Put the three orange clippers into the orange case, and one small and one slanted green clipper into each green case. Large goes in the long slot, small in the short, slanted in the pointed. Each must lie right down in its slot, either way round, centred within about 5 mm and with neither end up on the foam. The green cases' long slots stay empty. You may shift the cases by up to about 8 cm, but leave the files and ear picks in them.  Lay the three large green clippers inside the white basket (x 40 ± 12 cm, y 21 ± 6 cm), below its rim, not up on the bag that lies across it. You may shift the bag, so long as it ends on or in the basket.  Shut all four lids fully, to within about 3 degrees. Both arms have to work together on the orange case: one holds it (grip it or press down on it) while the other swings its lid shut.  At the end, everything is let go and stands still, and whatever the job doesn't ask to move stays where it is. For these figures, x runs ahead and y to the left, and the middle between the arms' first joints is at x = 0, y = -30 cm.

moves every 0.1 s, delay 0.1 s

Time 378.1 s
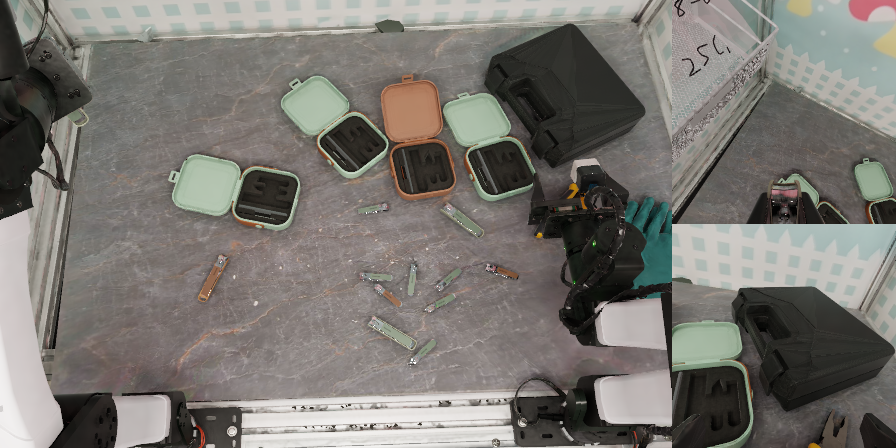C568 R586695349501519598598481503091 L416615337464556574586489550017

L454452486508493520490
L460460492507494516490
L460472501505493512490
L459478506504492510490
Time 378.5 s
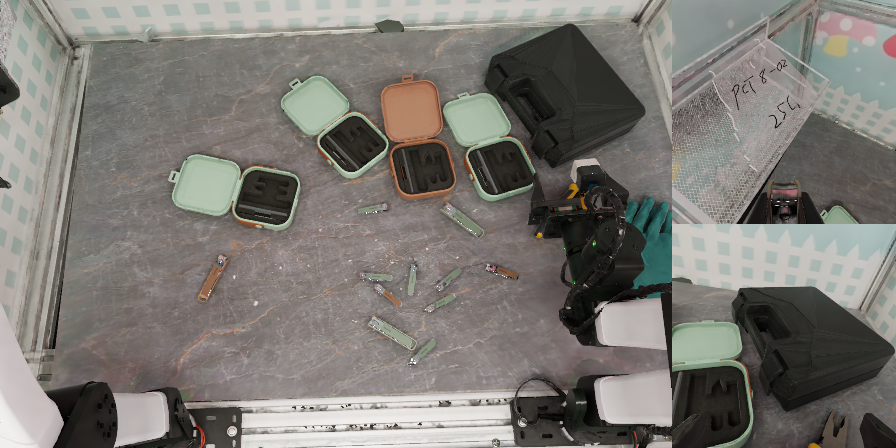C568 R586695349501519598598481503091 L402605333449547572582502557017

L463479508505492508490
L462480507506492507490
L460480505506492507490
L462483503505492506490
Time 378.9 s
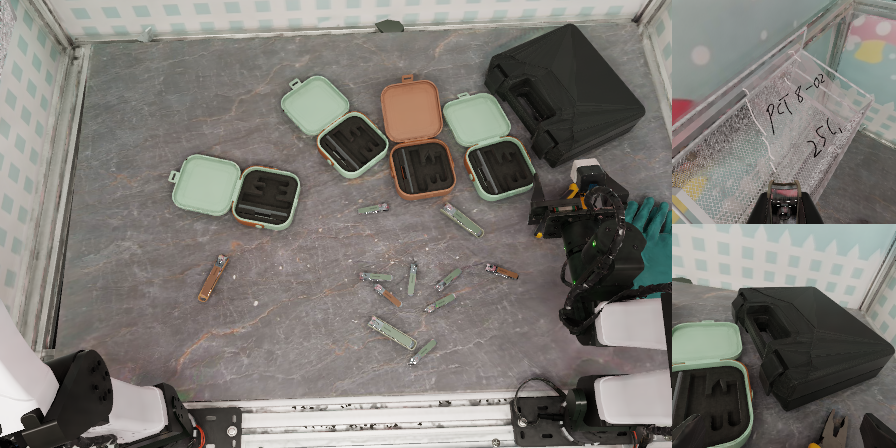C568 R586695349501519598598481503091 L390605335440547565576508564017

L467494505501493503490
L472502505499493501490
L480498500500495501490
L487506499497496499490
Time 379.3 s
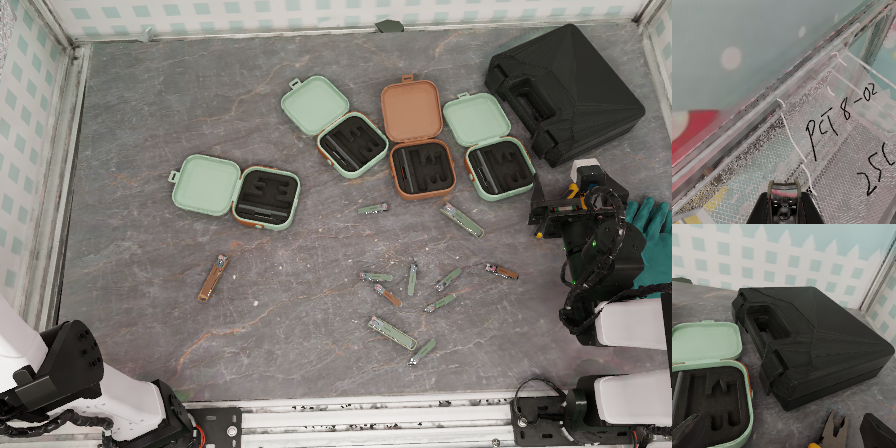C568 R586695349501519598598481503091 L379610337435551556570511570017

L493508498497497498490
L495504498498497498490
L494505499499497498490
L494504500500496498490
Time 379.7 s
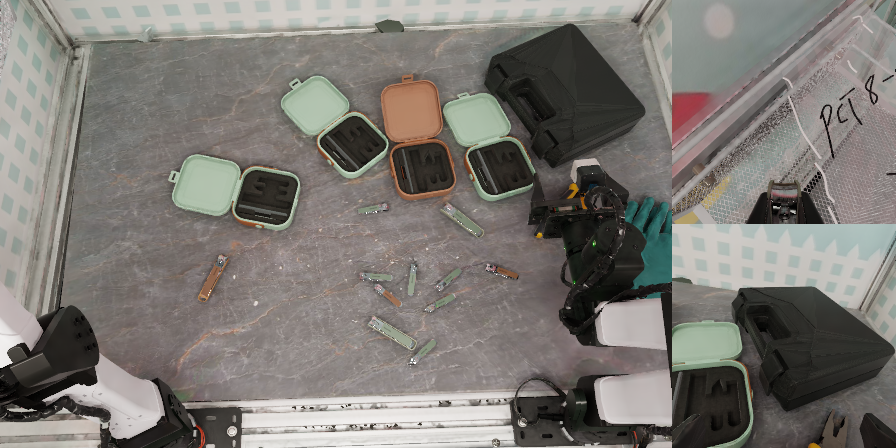C568 R586695349501519598598481503091 L377616337437559550569515570017

L494504500500496498490
L494501500501497499490
L494499500502497499490
L494495500504497500490
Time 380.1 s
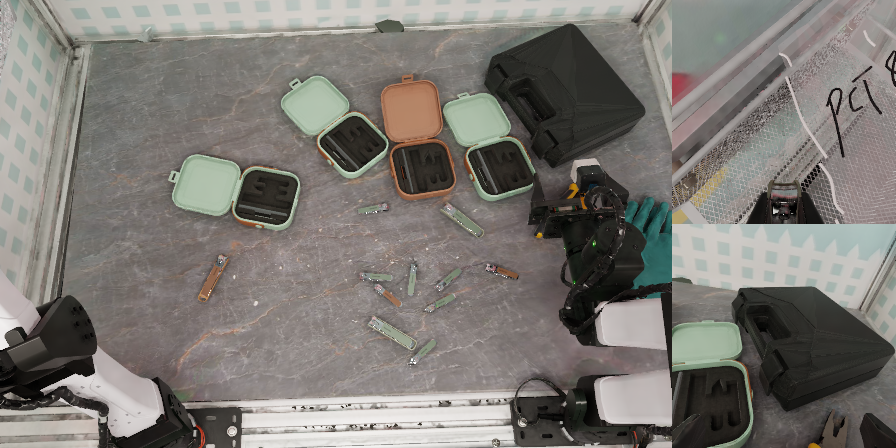C568 R586695349501519598598481503091 L377622337438565545569517571017

L494495500504497500490
L494496501504498500490
L494497502503498500490
L494497502503498500490
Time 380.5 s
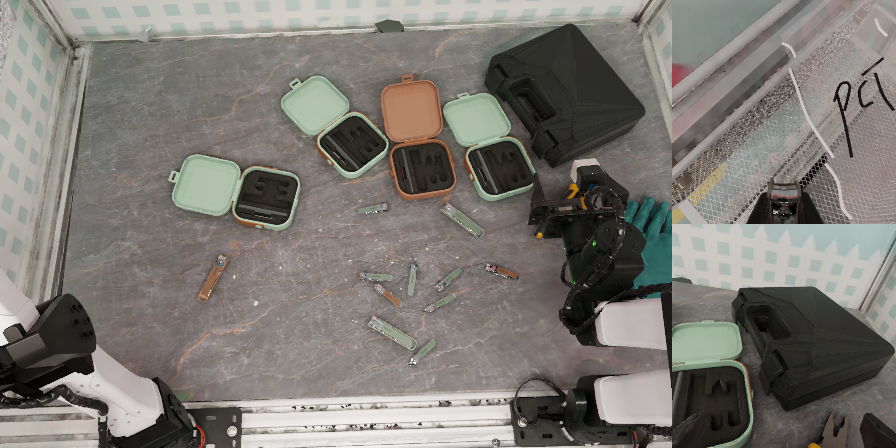C568 R586695349501519598598481503091 L376623337439566543568517571017

L495496503504498500490
L495493502505498500490
L495492501505498501490
L496492501505498501490
L496492501505498501490
L496492501505498501490
L495492501505498501490
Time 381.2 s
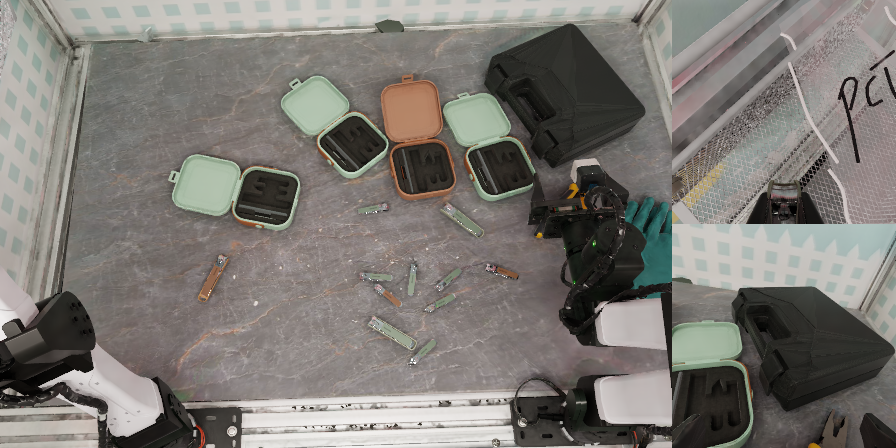C568 R586695349501519598598481503091 L376625337439568542568517572017

L496492501504499501490
L497493501504499501490
L498493501503500501490
L499494501
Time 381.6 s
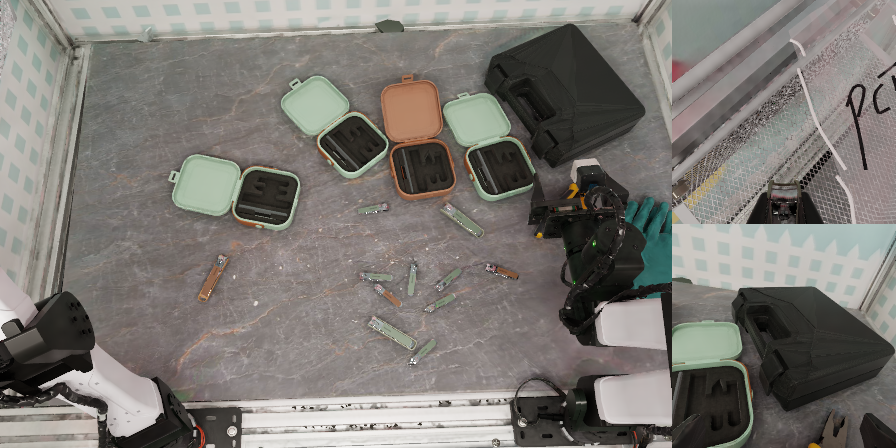C568 R586695349501519598598481503091 L375624337439567542567515573017

L500494501
L501495501
L501495501
L501496501
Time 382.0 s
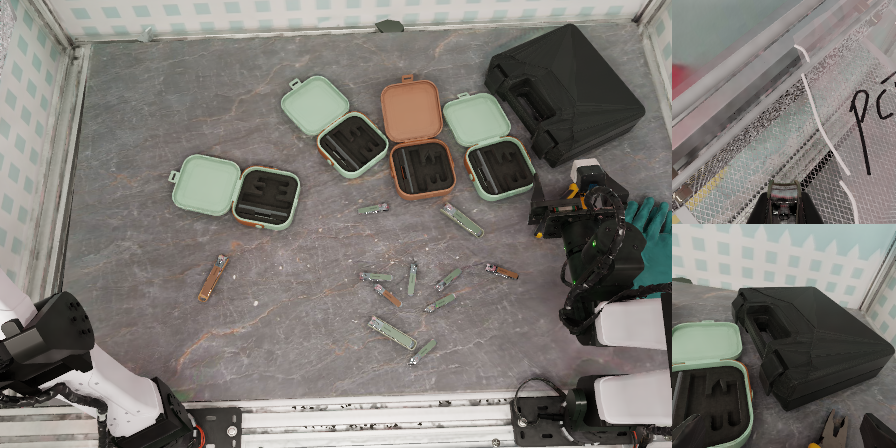C568 R586695349501519598598481503091 L374624337438566542566515573017

L501496500
L501497500
L501498500
hold
